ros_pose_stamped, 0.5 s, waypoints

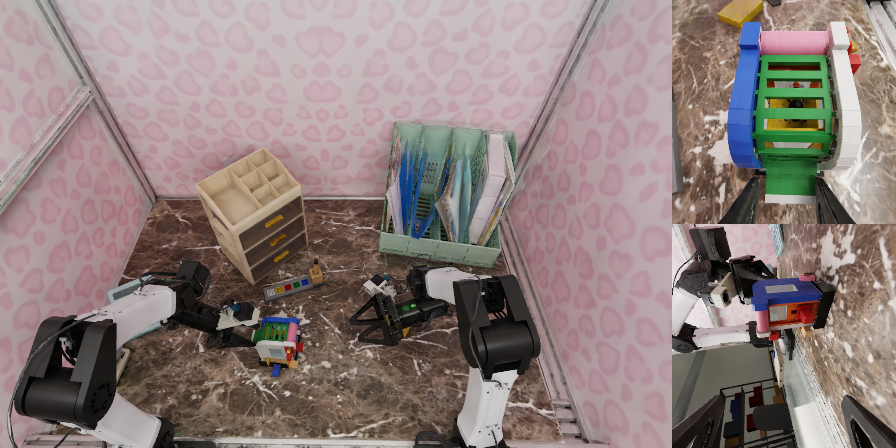R 242 -99 118, -24 95 -22, 0 -23 -97, 95. L 240 152 88, -5 -76 -65, -100 7 -1, 42. Camera -103 -57 912, 63 2 -77, 1 -100 -1
right_pose: {position: {x: 0.2420, y: -0.0986, z: 0.1179}, orientation: {x: -0.777, y: -0.074, z: 0.097, w: 0.618}}
right_gripper: {position: 0.0951}
left_pose: {position: {x: 0.2400, y: 0.1517, z: 0.0880}, orientation: {x: 0.616, y: -0.667, z: 0.290, w: 0.304}}
left_gripper: {position: 0.0422}

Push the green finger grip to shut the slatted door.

right_pose: {position: {x: 0.2418, y: -0.0987, z: 0.1180}, orientation: {x: -0.777, y: -0.074, z: 0.097, w: 0.618}}
right_gripper: {position: 0.0958}
left_pose: {position: {x: 0.2372, y: 0.1518, z: 0.0839}, orientation: {x: 0.618, y: -0.665, z: 0.284, w: 0.309}}
left_gripper: {position: 0.0331}
